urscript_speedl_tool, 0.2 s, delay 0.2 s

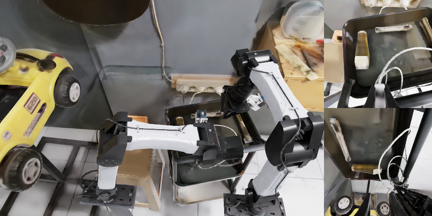R 185 673 489, -31 95 -3, 12 1 -99, 29. L 89 732 418, -1 74 68, 100 3 -2, 13. Camera 887, -5 79 61, 100 6 0

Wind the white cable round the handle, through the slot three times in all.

speedl(in_tool([0.000, 0.000, 0.000, 0.00, -0.03, 0.00]), a=5) # right
rq_move(175) # right
speedl(in_tool([0.000, 0.000, 0.000, 0.00, 0.00, 0.00]), a=5) # left
rq_move(255) # left
